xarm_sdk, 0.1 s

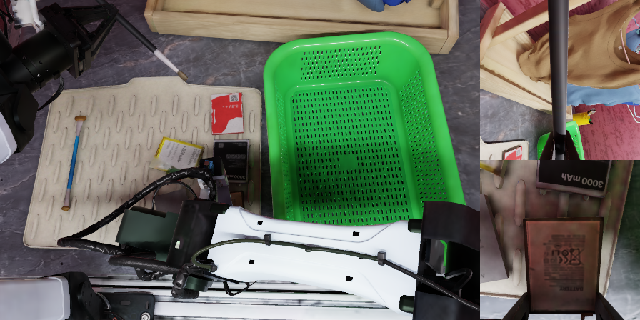R 123 91 40, 26 -1 -97, 12 -99 4, 60. L 413 258 208, 75 -63 -19, -10 -40 91, 10. Camera 7 11 705, 34 9 -94, 3 -100 -8
right.set_servo_cartesian([122.7, 91.0, 40.5, 177.7, -14.7, 7.7])
right.set_gripper_position(534)
left.set_servo_cartesian([412.6, 257.8, 208.2, 102.0, -21.1, 45.9])
left.set_gripper_position(88)

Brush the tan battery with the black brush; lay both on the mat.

right.set_servo_cartesian([150.9, 85.9, 116.3, 178.9, -15.6, 8.9])
right.set_gripper_position(435)
left.set_servo_cartesian([412.6, 257.8, 208.3, 102.0, -21.2, 46.0])
left.set_gripper_position(0)
